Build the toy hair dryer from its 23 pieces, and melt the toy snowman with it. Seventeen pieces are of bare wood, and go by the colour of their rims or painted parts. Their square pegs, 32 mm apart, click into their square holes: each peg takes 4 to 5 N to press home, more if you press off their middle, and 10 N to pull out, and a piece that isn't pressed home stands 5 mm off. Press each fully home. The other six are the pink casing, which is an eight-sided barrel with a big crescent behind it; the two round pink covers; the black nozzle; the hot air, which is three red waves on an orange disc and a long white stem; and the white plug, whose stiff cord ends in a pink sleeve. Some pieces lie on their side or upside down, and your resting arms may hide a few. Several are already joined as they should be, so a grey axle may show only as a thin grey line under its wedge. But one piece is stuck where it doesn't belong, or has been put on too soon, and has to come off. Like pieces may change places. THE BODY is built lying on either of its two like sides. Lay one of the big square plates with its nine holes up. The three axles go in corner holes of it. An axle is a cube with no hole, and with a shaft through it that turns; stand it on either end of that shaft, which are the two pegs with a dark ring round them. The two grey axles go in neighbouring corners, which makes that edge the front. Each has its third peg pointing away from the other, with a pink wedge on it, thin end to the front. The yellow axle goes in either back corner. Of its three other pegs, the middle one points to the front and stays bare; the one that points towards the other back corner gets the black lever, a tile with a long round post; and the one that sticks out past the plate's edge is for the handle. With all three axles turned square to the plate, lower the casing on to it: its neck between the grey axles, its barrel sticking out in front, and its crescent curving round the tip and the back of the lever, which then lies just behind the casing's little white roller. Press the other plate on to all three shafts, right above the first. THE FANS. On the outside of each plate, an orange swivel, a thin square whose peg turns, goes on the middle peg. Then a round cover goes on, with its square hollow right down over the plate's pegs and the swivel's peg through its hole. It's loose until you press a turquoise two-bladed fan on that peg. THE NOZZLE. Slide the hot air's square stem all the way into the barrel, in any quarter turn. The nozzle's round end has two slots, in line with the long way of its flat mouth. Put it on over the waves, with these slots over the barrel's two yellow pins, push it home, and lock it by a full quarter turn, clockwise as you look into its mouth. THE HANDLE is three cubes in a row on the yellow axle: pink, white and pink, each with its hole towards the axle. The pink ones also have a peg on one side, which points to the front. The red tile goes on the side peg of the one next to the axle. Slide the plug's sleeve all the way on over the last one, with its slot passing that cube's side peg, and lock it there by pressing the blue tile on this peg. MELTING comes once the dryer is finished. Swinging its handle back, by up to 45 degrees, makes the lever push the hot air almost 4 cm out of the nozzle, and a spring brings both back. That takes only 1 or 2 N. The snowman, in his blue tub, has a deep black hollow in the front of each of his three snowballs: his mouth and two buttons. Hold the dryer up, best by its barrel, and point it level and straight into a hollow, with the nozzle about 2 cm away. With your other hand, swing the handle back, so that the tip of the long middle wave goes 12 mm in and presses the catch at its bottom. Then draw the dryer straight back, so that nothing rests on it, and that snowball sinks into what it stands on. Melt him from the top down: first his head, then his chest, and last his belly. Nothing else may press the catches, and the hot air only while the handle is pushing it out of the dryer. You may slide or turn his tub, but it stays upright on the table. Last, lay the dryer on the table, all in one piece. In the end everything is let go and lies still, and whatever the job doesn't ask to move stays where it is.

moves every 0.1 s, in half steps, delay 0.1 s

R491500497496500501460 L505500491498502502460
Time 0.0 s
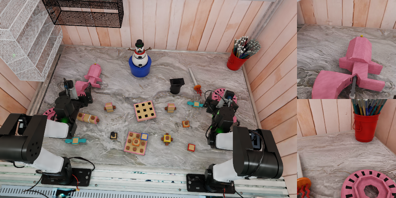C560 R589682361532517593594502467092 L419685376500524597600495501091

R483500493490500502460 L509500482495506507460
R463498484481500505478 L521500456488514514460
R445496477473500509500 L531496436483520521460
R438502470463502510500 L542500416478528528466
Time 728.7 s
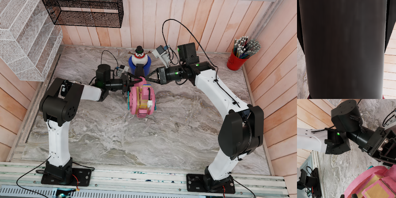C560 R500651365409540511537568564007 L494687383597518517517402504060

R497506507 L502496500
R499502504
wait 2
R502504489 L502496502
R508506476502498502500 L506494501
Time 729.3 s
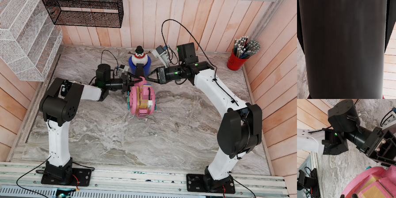C560 R500652365409540511538568563007 L494687383597517517517402504060

R508506476 L504494501
R506500477 L503494504
R501486484 L500496502
R502482486 L500498500
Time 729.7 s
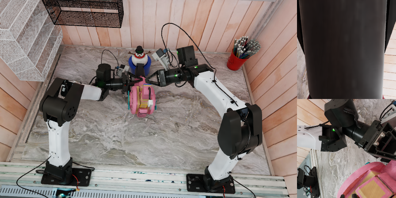C560 R500655364409541510538568562007 L494687383597518516517402504060

R504486485
R504488485
R504488485
R504488485
R504488485
R501488484
R501488484
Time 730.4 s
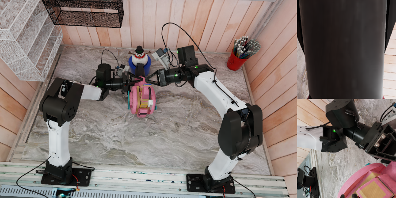C560 R500654364409541511538568563007 L494687383597518516517402504060

R502488486
R502492489
R502494489
R500494490
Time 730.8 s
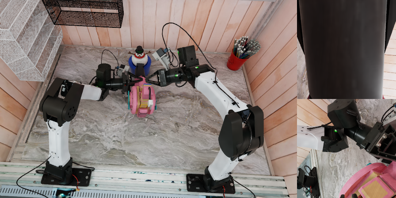C560 R500653363409540511538568563007 L494687383597518516517402504060

R500494490
R500494490
R502494489
R502494489
R500494490
R501494492
R501496492
R501496492
R501496492
R501496492
R501496492
R501496492
R501496492
R499494492
R498488478
R498482466
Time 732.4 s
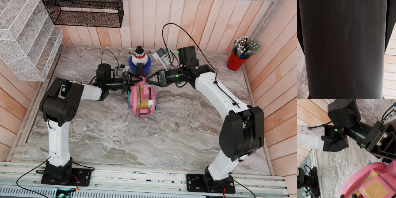C560 R500653362409540511538567563007 L494687383597517517517402504060

R503478445
R502478431
R499486425
R498494427
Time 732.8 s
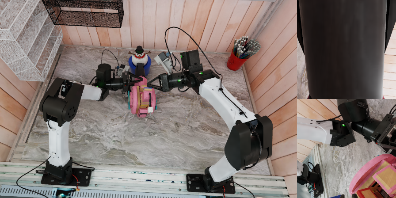C560 R502650353409539511536567565007 L494687383597517517517402503060

R497506438494500499500
R496520444489500498500
R496526452487500496500
R496532456487500494500
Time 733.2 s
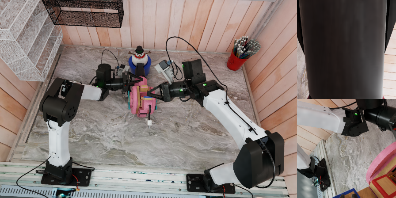C560 R502650344408539510535567565007 L494687383597517517517402503060

R496528466489502494500
R498526474489502496500
R497520484491502495500
R496520489489500496500
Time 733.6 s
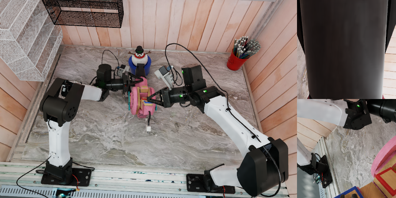C560 R502652339409540509536568564007 L495687383597517516517402502060

R496520489489500496500
R496520489489500496500
R496518489489500496500
R496518489489500496500
R496520489489500496500
R496520489491500495500
R496520489489500496500
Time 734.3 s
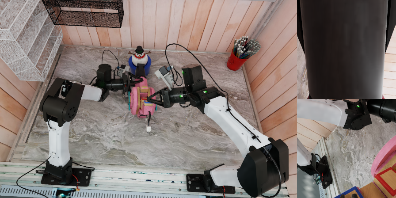C560 R502652339409540510536568564007 L495687383597517516517402502060

R498520488489500496500
R498520490489500496500
R498520490491500495500 L498496502
R498520490491500495500 L498496502
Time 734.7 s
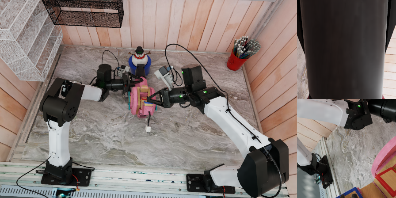C560 R501652339409539509536568564007 L495687383597518516517402505060

R498520490489500496500 L498496502
R498520490489500496500 L500496502
R498520490489500496500 L498496502
R498508502495502497500 L499496496
R500494514502502498500 L501496492
R499488531 L501496482
R500484547 L501494473
R497492563 L502492465506502499490
R498502569 L503494461510502500490
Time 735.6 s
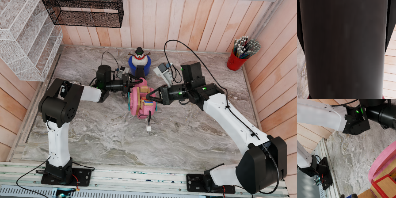C560 R500649344409540510536567565007 L494687380597519517517402510060

R500514569 L507494456512504500490
R497518565 L508494454514504500490
R497514543 L511494458514506500490
R498506525 L511496459514506500490
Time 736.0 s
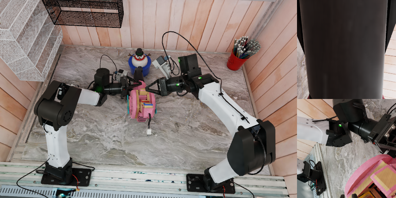C560 R500652352409541510538568563007 L493687376597519518517402511060

R500498512 L509496472514504500490
R502494510 L507498481514504500490
R502494510 L506500489514504500490
R502494510 L506500489514504500490
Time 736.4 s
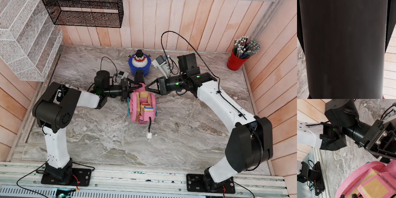C560 R500653353409541510538568563007 L494686373597518517517402510060

R502494510 L506502489514504502490
R502494510 L506504487513504502490
R502494510 L506504487513506502490
R500496510 L506504487513506502490
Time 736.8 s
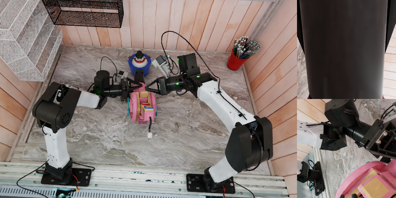C560 R500653353409541510537567564007 L494686373597518518516402510060

R499498508 L506504487513506502490
R499500506 L506504487513506502490
R499500504 L506504487513506502490
R499500504 L506504487513506502490
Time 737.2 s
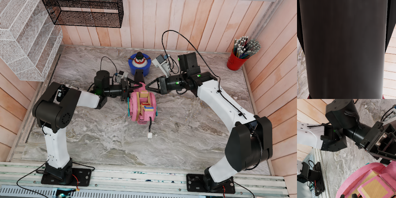C560 R500653354409540510537567564007 L494686373597518518517402510060

R499500504 L506504487512506500490
R499500504 L504502489510504500490
R499500504 L503500493508504499490
R499500504 L501498496506502499490
